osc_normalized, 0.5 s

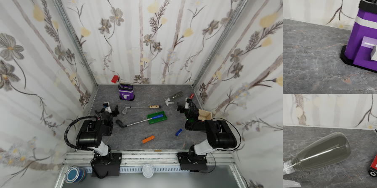R 402 -318 132, 97 -3 -23, -1 -100 9, 97. L 376 321 113, 97 4 -23, 8 -99 13, 97. Camera -112 73 897, 63 -2 -78, -1 -100 1

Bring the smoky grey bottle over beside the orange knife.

[0.357, 0.040, -0.063, -0.405, 0.281, 0.269, -1.00, 0.000, 0.000, 0.000, 0.000, 0.000, 0.000, -1.00]
